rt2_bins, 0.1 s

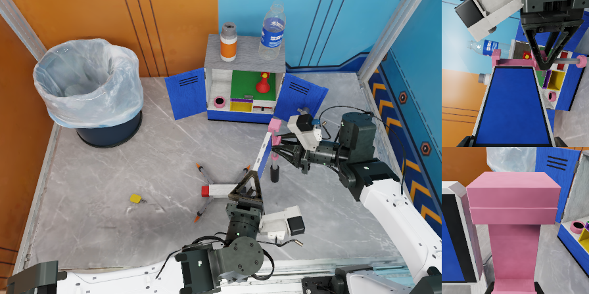R 331 -138 240, 41 87 -29, 90 -44 -4, 26. L 212 -64 291, 95 -32 -7, -12 -17 -98, 60. Camera 2 18 860, 47 -3 -88, -5 -100 0

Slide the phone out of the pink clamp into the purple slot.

0 138 125 127 130 125 116 211 128 135 119 117 132 130 120
